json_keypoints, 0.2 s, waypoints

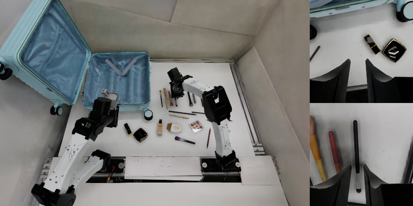R 437 -96 22, 42 3 -91, 8 -100 0, 23. L 198 249 188, 65 -11 -75, -17 -98 0, 28. Camera -168 40 965, 51 0 -86, -1 -100 0
{"right": {"points": [387.1, -99.6, 130.7, 435.4, -74.7, 21.6, 438.7, -117.5, 21.8]}, "left": {"points": [119.5, 262.4, 277.4, 193.8, 225.3, 187.6, 202.2, 272.3, 187.8]}}

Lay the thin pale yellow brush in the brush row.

{"right": {"points": [374.7, -104.9, 172.4, 420.5, -77.6, 62.8, 426.6, -120.4, 63.2]}, "left": {"points": [119.4, 262.5, 277.4, 193.7, 225.1, 187.5, 202.1, 272.9, 187.7]}}
